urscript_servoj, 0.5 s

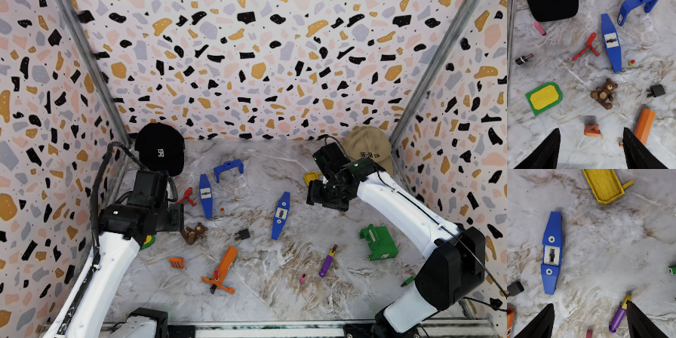R joints 27 93 84 -63 6 36, 329 -160 172, 33 4 -94, -17 -98 -10, 67. L joints -9 60 63 -62 -6 -9, 252 277 214, 54 0 -84, 2 -100 1, 61. Camera -139 70 867, 65 -3 -76, -2 -100 3
servoj([0.4672, 1.6302, 1.4668, -1.1020, 0.0999, 0.6269]) # right
rq_move(71) # right
servoj([-0.1596, 1.0491, 1.0982, -1.0799, -0.0991, -0.1657]) # left
rq_move(86) # left

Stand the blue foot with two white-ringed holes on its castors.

servoj([0.6445, 1.8710, 1.5931, -1.1070, 0.1747, 0.9122]) # right
rq_move(69) # right
rq_move(89) # left
